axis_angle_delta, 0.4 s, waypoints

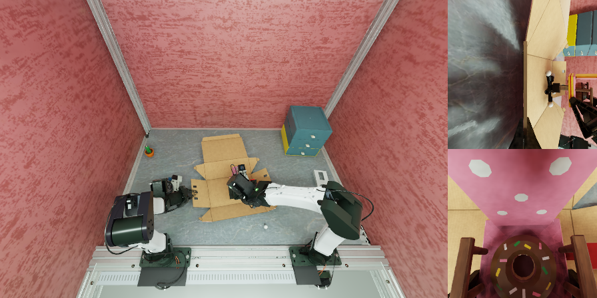R 282 -11 85, 63 11 -76, 18 -98 0, 80. L 268 210 44, 48 -75 -46, 10 -47 88, 2. Camera -130 85 869, 64 -2 -77, -1 -100 2

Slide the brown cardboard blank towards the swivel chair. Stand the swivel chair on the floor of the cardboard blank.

right position: 0.8 0.2 1.3; rotation: 0.25 -0.89 -0.38 3.9; gripper: 7.0
left position: 0.2 0.1 -0.2; rotation: 0.66 -0.65 0.37 0.3; gripper: 0.0
